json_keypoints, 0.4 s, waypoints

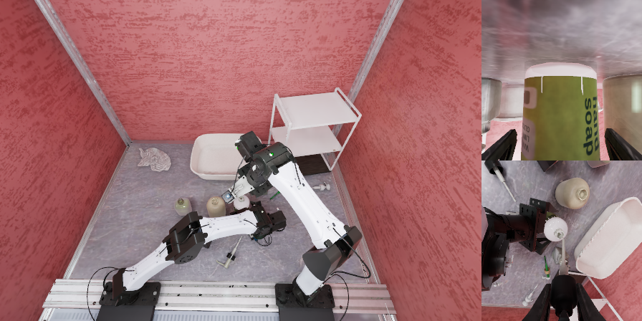R 281 -109 287, 28 19 -94, 73 59 34, 26. L 315 -86 67, 77 34 -54, -41 91 -1, 88. Camera -110 -89 898, 64 1 -77, 1 -100 0
{"right": {"points": [246.9, -132.0, 400.1, 264.1, -123.0, 279.4, 297.7, -95.8, 294.9]}, "left": {"points": [221.9, -127.3, 131.5, 292.5, -37.3, 66.6, 336.8, -135.2, 67.9]}}

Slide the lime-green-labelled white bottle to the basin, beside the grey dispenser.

{"right": {"points": [246.8, -132.0, 400.0, 267.9, -119.9, 281.2, 293.9, -98.9, 293.2]}, "left": {"points": [221.8, -127.5, 131.2, 305.0, -64.3, 67.5, 324.6, -108.1, 67.7]}}
